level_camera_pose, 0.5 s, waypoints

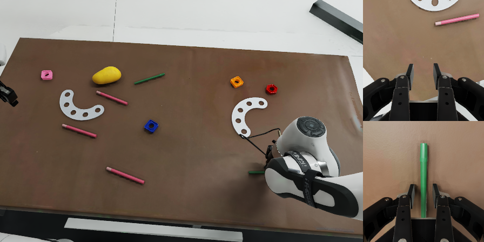R 327 917 299, 0 100 -1, 2 -1 -100, 33. L -536 691 455, 0 100 0, 87 0 -49, 34. Camera 929, 1 87 48, 100 -1 0
R582729325500600499502499400033 L366673364500600500587500451034

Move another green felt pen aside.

R582729325500600499502499400030 L366673364500600500587500451033
